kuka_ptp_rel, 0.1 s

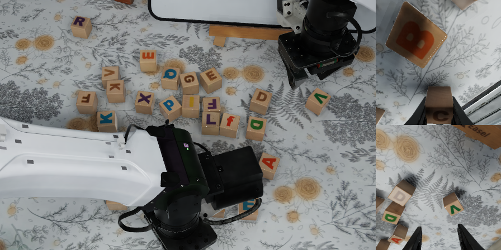R joints 24 117 99 -72 1 0, 360 -152 87, -1 -1 -100, 39 -92 1, 47. L joints -69 98 60 -52 0 -16, 103 38 23, 0 2 -100, -80 -60 -1, 29. Camera -99 -1 724, 49 5 -87, 7 -100 -2

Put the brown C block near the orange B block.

R: GRIP(48.1)
L: PTP_REL {A1 0.01, A2 -0.75, A3 1.09, A4 -1.71, A5 0.01, A6 -0.03}
L: GRIP(18.3)
